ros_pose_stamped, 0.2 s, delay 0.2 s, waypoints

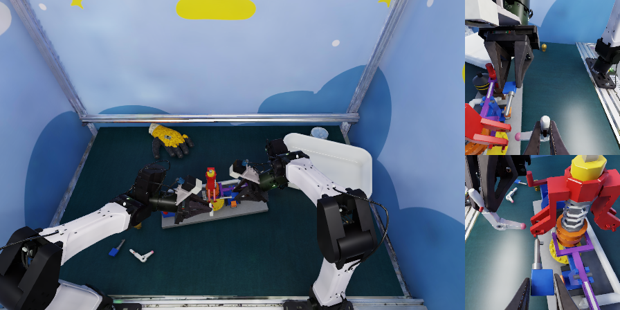R 320 -80 145, -7 81 -58, 99 0 -12, 23. L 256 14 176, 2 -94 -33, -100 -5 7, 10. Camera -125 -58 883, 64 -1 -77, -1 -100 0
right_pose: {position: {x: 0.3202, y: -0.0795, z: 0.1455}, orientation: {x: -0.646, y: -0.611, z: -0.284, w: 0.360}}
right_gripper: {position: 0.0234}
left_pose: {position: {x: 0.2557, y: 0.0136, z: 0.1761}, orientation: {x: 0.603, y: -0.548, z: 0.399, w: 0.420}}
left_gripper: {position: 0.0100}

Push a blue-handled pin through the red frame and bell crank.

right_pose: {position: {x: 0.3209, y: -0.0801, z: 0.1448}, orientation: {x: -0.648, y: -0.609, z: -0.282, w: 0.359}}
right_gripper: {position: 0.0000}
left_pose: {position: {x: 0.2609, y: 0.0124, z: 0.1743}, orientation: {x: 0.606, y: -0.548, z: 0.392, w: 0.423}}
left_gripper: {position: 0.0048}
